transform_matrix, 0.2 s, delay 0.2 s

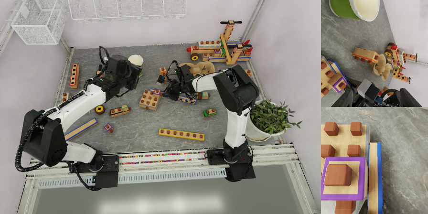R 355 -28 23, 23 66 -72, 94 -34 -1, 15. L 364 91 201, 70 -42 -57, 44 -37 82, 56. Camera -163 7 844, 47 -1 -88, -6 -100 -2
right matrix: 0.257 0.939 0.231 0.355 0.670 -0.345 0.658 -0.028 0.697 -0.014 -0.717 0.023; gripper: 0.015
left matrix: 0.555 0.443 0.704 0.364 0.829 -0.368 -0.421 0.091 0.073 0.817 -0.572 0.201; gripper: 0.056

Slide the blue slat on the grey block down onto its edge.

right matrix: 0.263 0.933 0.245 0.357 0.667 -0.359 0.652 -0.030 0.697 -0.008 -0.717 0.015; gripper: 0.000
left gripper: 0.057
